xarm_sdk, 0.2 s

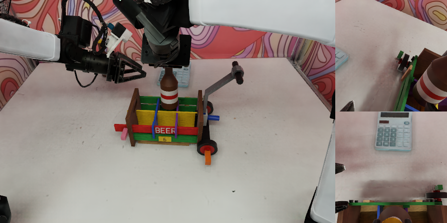R 358 -27 220, 70 -4 -71, -10 -99 -4, 21. L 418 59 155, 14 -94 -32, -93 -24 28, 65. Camera -127 -34 495, 74 2 -68, 0 -100 -3
right.set_servo_cartesian([357.6, -26.5, 220.4, -176.6, -44.8, -8.0])
right.set_gripper_position(183)
left.set_servo_cartesian([418.2, 58.7, 155.2, 139.3, -64.8, -37.9])
left.set_gripper_position(580)

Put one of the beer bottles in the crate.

right.set_servo_cartesian([353.3, -23.2, 225.3, -176.9, -46.8, -7.7])
right.set_gripper_position(0)
left.set_servo_cartesian([418.2, 58.7, 155.2, 139.3, -64.7, -37.8])
left.set_gripper_position(589)
